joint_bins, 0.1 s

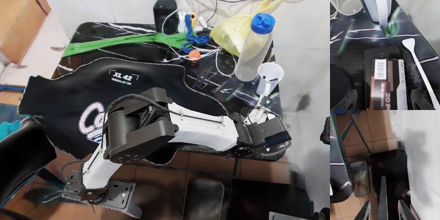R joints -8 74 48 -51 -1 -2, 249 -331 97, 23 -2 -97, -10 -100 -1, 39. L joints -67 123 82 -19 -33 -35, 275 -122 47, 66 -17 -73, -36 -93 -11, 75. Camera -81 10 727, 47 18 -86, 21 -97 -9

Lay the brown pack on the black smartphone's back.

128 128 128 128 128 128 108 128 120 127 121 128 127 204
